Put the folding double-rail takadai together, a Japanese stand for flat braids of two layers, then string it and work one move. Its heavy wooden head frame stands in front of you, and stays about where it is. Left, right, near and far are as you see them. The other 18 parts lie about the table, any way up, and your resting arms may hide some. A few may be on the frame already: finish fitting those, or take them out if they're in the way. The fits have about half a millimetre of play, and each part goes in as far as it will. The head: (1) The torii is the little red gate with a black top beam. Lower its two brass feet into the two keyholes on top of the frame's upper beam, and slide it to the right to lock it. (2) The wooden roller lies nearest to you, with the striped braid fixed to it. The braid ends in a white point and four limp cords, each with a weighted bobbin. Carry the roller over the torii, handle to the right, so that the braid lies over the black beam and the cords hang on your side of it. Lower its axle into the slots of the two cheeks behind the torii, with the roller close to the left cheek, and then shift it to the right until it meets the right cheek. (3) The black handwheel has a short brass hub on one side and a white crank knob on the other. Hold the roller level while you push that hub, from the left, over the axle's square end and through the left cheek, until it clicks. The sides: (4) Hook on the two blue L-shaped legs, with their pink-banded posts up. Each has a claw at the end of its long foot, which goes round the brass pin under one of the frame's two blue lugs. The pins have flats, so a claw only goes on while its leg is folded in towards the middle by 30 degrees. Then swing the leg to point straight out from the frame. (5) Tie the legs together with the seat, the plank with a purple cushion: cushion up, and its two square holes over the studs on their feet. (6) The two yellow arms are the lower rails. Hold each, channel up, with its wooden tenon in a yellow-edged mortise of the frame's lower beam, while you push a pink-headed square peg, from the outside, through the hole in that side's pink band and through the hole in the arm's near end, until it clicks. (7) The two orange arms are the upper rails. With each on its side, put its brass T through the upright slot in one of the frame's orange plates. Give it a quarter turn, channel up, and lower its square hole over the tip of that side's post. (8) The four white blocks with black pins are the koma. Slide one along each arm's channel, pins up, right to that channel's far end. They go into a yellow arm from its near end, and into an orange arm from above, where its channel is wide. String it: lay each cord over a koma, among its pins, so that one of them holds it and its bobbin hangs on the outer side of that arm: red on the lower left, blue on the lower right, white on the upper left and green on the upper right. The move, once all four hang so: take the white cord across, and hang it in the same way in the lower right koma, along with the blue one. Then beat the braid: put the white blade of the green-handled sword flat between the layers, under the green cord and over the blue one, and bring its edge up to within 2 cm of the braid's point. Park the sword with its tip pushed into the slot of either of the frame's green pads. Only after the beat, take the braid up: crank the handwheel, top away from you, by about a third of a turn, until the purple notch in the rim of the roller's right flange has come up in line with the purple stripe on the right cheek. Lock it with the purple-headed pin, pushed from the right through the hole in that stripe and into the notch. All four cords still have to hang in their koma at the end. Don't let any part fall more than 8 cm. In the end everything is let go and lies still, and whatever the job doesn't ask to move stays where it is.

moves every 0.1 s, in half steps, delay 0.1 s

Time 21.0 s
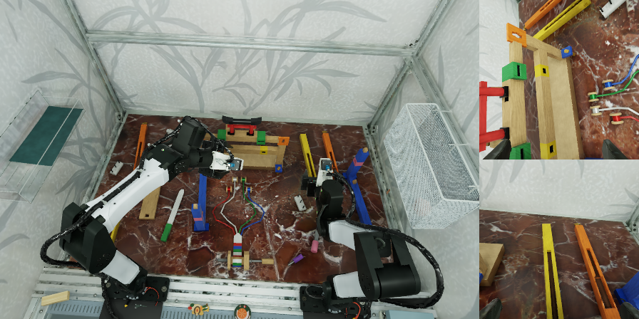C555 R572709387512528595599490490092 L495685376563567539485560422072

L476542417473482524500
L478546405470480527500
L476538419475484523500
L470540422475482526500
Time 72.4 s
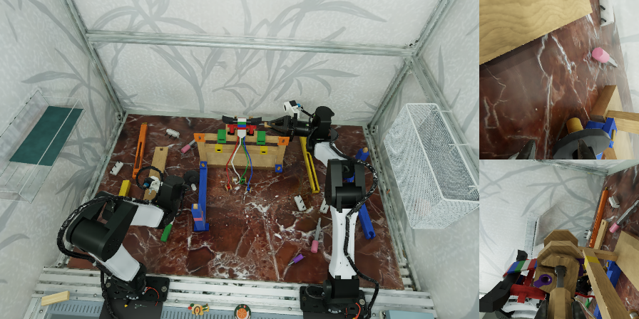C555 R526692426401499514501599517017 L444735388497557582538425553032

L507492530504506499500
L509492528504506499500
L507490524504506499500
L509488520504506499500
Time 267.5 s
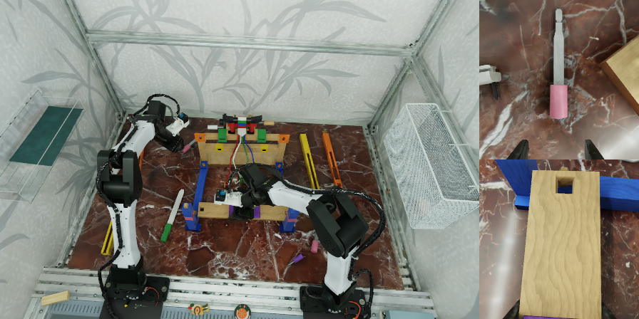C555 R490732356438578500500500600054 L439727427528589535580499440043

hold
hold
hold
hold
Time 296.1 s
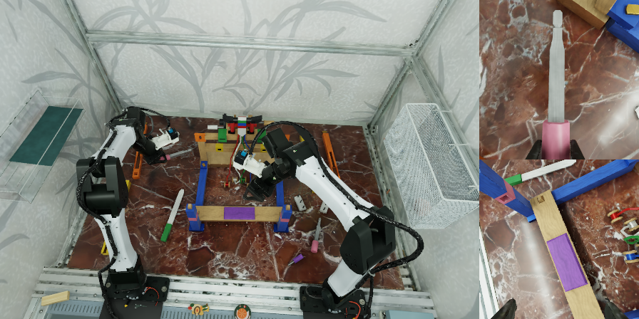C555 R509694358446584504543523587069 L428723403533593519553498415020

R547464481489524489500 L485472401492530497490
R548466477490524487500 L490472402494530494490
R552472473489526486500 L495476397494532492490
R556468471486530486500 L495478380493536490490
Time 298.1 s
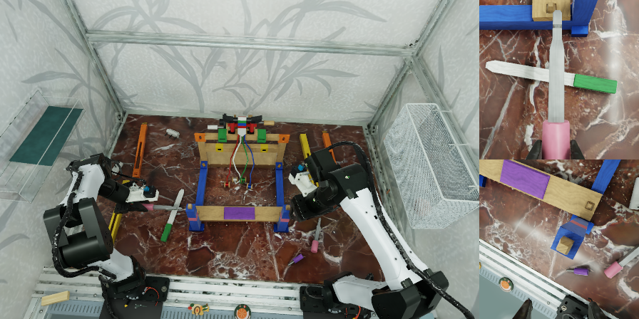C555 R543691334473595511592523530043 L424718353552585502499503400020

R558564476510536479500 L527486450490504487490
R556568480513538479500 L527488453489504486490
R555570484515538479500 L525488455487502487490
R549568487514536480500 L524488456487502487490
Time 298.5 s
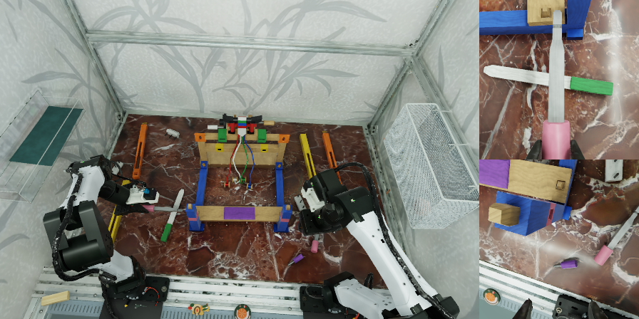C555 R551702328482597517598515514043 L425718352553585502497504400020

R545570491515536479500 L524490456489502489490
R545572497517540480500 L524488456489502489490
R538558501514532483500 L522488457489502489490
R537552506517534483500 L522488460489502489490
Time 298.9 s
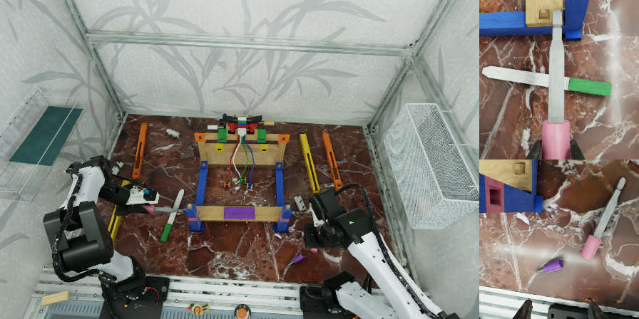C555 R556712324491597521600509500043 L425718351553585502497504400020

R533546510517534483500 L522490460487502487490
R530544507515528484500 L522490460487502487490
R531538508514530486500 L521490459489500489490
R528532514516528487500 L521490459487502487490
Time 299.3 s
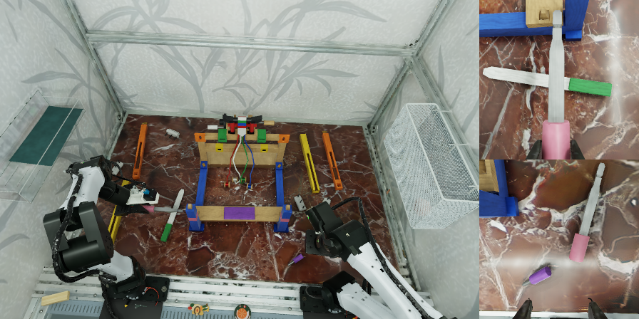C555 R560719323499596527599505485043 L425718351553585502497505400020

R527532513514526486500 L521490459486500489490
R524524513513520487500 L521488462489500489490
R523520511511518489500 L521488462487500490490
R523518511513516490500 L521488462487500490490
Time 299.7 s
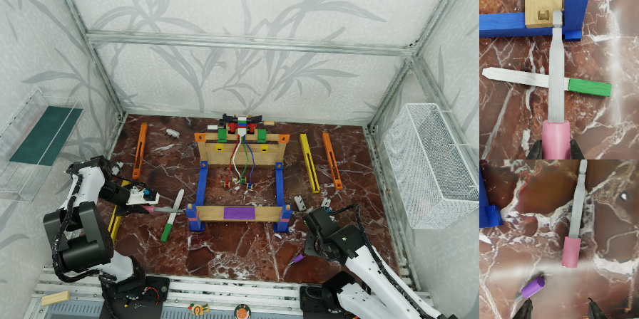C555 R561722323504596529597504476043 L425718351553585502496505400020

R523522508511516489500 L520488460487500490490
R521518507510514487500 L520488460487500490490
R520516508510512487500 L520488460489500489490
R520516508510512487500 L520488460487500490490
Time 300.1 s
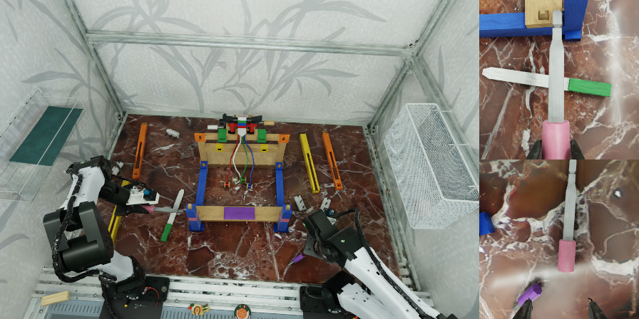C555 R562725323506595530595504470043 L425718351553585502496505400020

R521516507508510489500 L520488460487500490490
R521514507508508489500 L521488462487500490490
R518508507508506489500 L520490460487500490490
R517506508508504489500 L520488460487500490490
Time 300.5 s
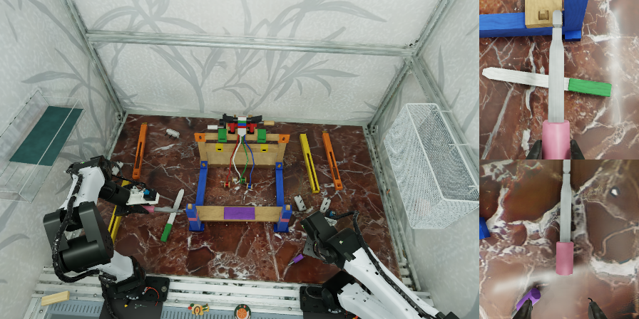C555 R563726323508595531594504466043 L425718351553585502496505400020

R517506508506502489500 L520488460489500489490
R518506507506502489500 L520488460489500489490
R517506506506502489500 L521488462487500490490
R517506506506500489500 L521488462486500489490
R517506506506500489500 L521490462486500489490
R517506506506500489500 L520490460487500490490
R517506506506500489500 L520490460487500490490
R517506506506500489500 L520490460487500490490
R517506506506500489500 L520490460487500490490
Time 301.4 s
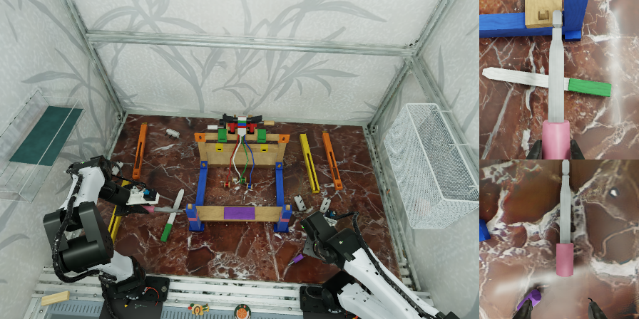C555 R563726323508595531594503466043 L425718351553585502496505400020

R516506504504500490500 L520490460487500490490
R510502504503500492500 L520490460487500490490
R506500503 L518490465489500489490
R503500503 L515490473490500490490
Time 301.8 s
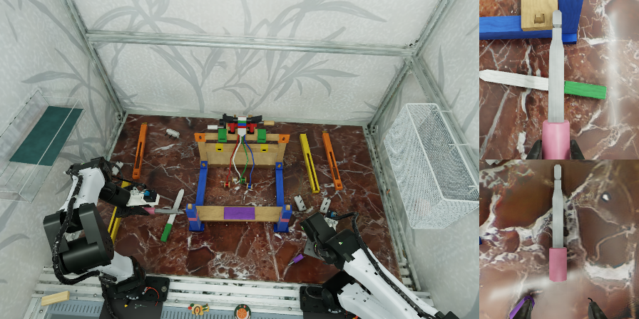C555 R564727324512594533594501465043 L427717349554584500497503400020

L510494482493500493490
L506496489496500496490
L504498490
L503498489
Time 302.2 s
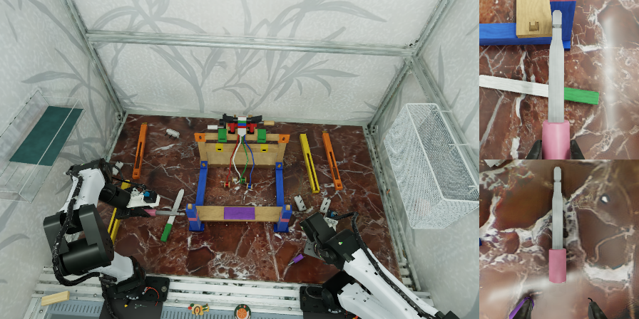C555 R564727324512594533594500465043 L428717348556583499497501400020

L503498489
L504498490
L503498492
L503498492
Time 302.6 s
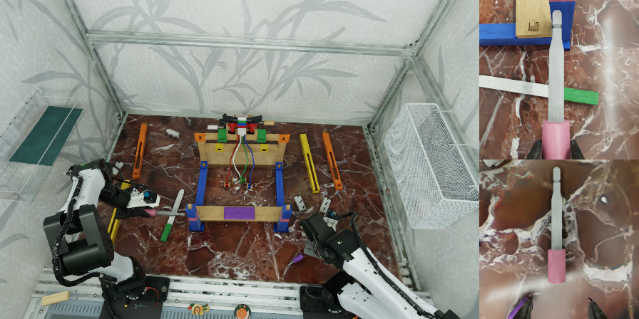C555 R565727324513594533594500465043 L428716348556583499496501400020

L503498492
L503498492
L503498492
L503498492
L501498493
L500500494
hold
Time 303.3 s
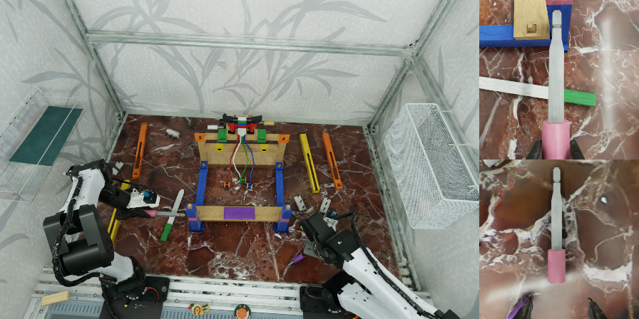C555 R565727324513594533594499465043 L428716347557582498496500400020

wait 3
L508500497497500497506
L516500496497498494500
L521500496497498494500
L523500497499498496500
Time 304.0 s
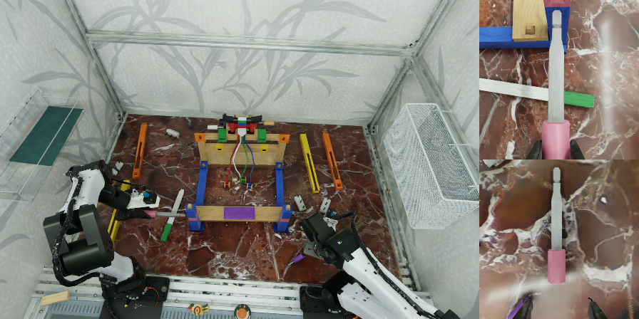C555 R565727324513594533594499465043 L429717346558581498497499400020

L525498500
L524498504
L524500507
L524500510
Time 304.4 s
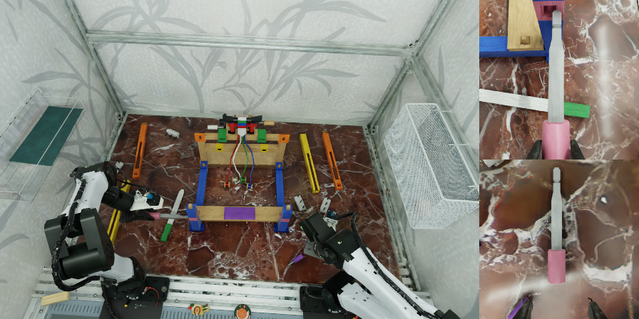C555 R565727324513594533594499465043 L432716345559581497496499400020

L525500508
L524500510
L520500508
L521500510
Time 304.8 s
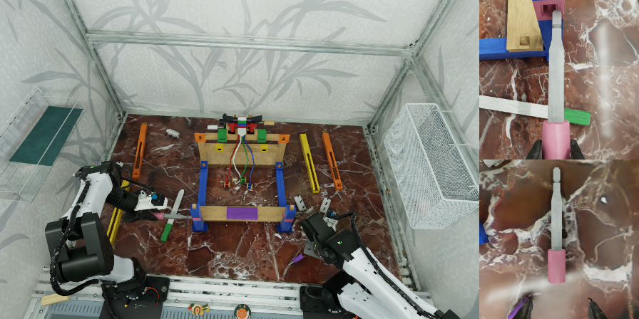C555 R565727324513594533594499465043 L435716345558581497496499400020

L521500510
L521500510
L516500510503496497500
L511498511501496496500
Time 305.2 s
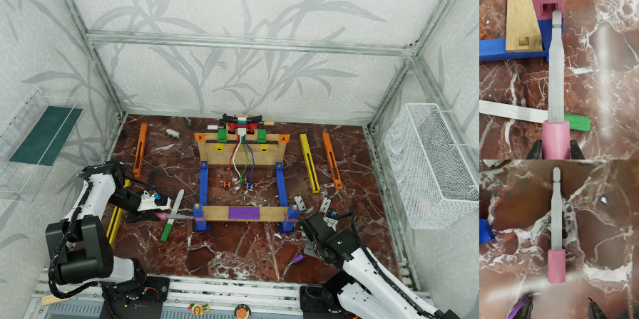C555 R565727324513594533594499465043 L437716344558582497497498400020

L511498511
L511498511
L511498511
L511498511
L510498513
L509498511
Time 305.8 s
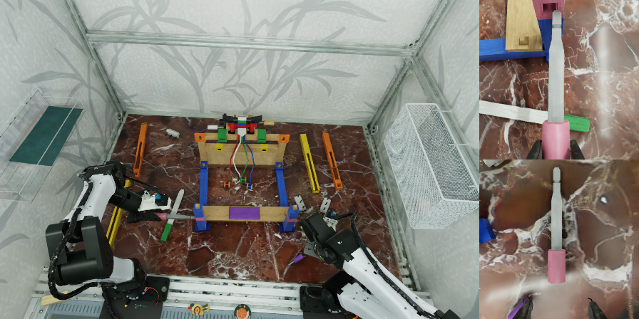C555 R565727324513594533594499465043 L437716344558582497497498400020

L509498511
L509498511
L494498506504494496500
L484498501503490497500
L484498501503490497500
L479498499504490499500
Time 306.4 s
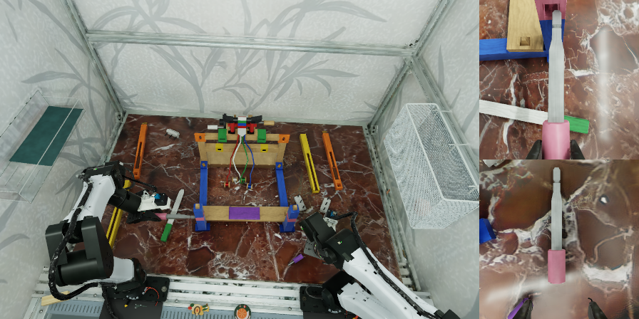C555 R565727324513594533594499465043 L437716344560580499501498400020

L477498494503494503500
L475500492503494503500
L476500490501496504500
L487502490
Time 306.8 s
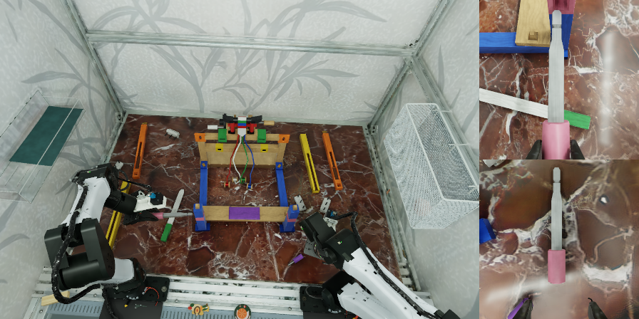C555 R565727324513594533594499465043 L434716344560580503506499400020

L500502492
L506502491
L503502494
hold
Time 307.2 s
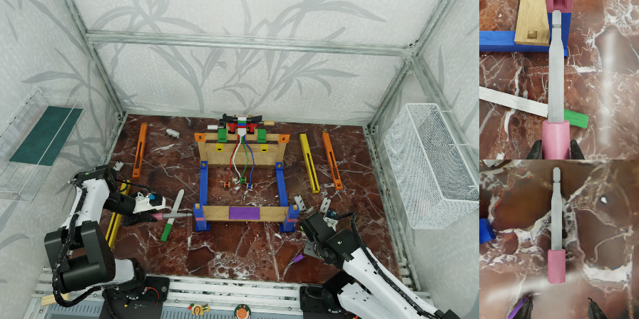C555 R565727324513594533594499465043 L435716343560580503506499400020

L496502499
L496502499
L496502499
L496504499
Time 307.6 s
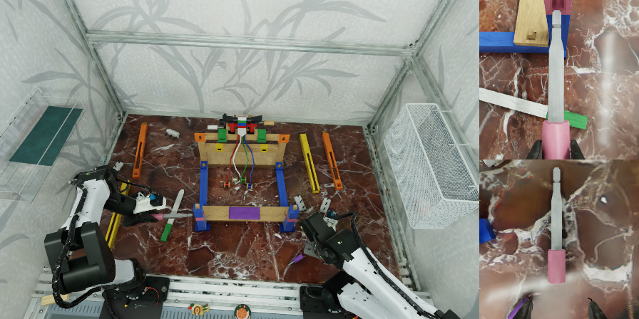C555 R565727324513594533594499465043 L435716343560580503507499400020

L494504500
L494504500
L494502500
L494502500
L494502500
L494502500
L494502500
L496502501
L496502501
L496502501
L496502501
L496502501
L494502500
L494502500
L496502501
L496502501
L496502501
L496502501
L496502501
L504502501
L510502501
L518502501
L520502500
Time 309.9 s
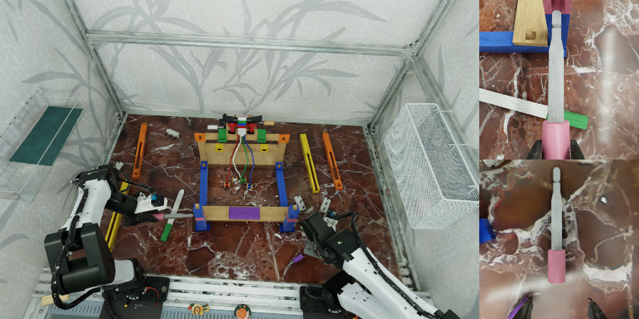C555 R565727324513594533594499465043 L436716344559581503505500400020

L520504500
L521504501
L521502501
L521502501
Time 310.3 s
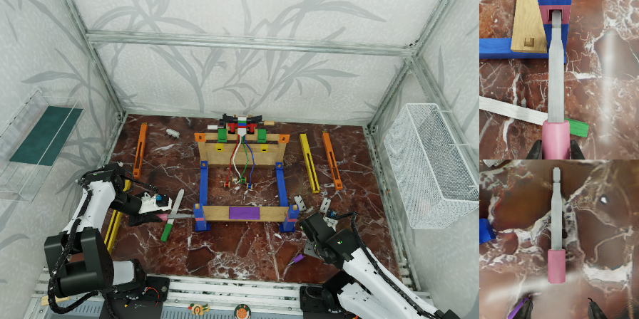C555 R565727324513594533594499465043 L439716343558581502505500400020

L514500503
L514502503
L517502503
L516502501
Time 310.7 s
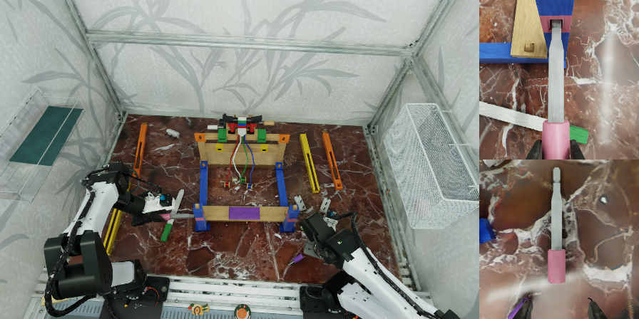C555 R565727324513594533594499465043 L441716343558582502505499400020

L517500503501498496500
L517500503
L517500503
L514500503
